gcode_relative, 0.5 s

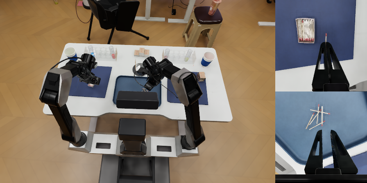R 309 -86 65, 12 20 -97, 85 -53 0, 14. L 325 258 68, 30 -7 -95, -23 -97 0, 1. Camera -177 -21 909, 47 1 -88, 2 -100 1

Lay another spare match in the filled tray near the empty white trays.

T1 G91 G1 X0.0 Y0.0 Z0.0 A0.0 B0.0 C0.0 S14.8
T2 G91 G1 X-0.2 Y6.7 Z-0.4 A0.3 B0.0 C-0.5 S0.0
